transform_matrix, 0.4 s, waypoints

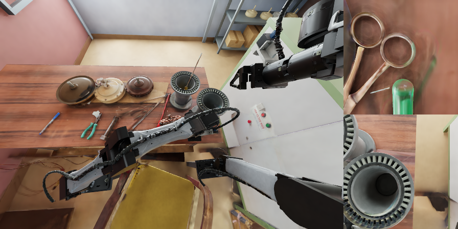R 279 -353 316, 46 1 -89, 0 -100 -2, 93. L 187 -221 16, 11 -24 -96, -99 8 -13, 12. Camera 53 -57 588, 41 -8 -91, -9 -99 5
right matrix: 0.886 0.002 0.464 0.279 -0.006 -1.000 0.014 -0.353 0.464 -0.015 -0.886 0.316; gripper: 0.093
left matrix: -0.107 -0.988 0.109 0.187 -0.967 0.078 -0.242 -0.221 0.231 -0.131 -0.964 0.016; gripper: 0.012

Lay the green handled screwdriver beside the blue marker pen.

right matrix: 0.886 0.002 0.464 0.279 -0.005 -1.000 0.014 -0.353 0.464 -0.015 -0.886 0.316
left matrix: 0.177 -0.929 0.326 0.187 -0.939 -0.259 -0.228 -0.148 0.296 -0.265 -0.917 0.135; gripper: 0.000
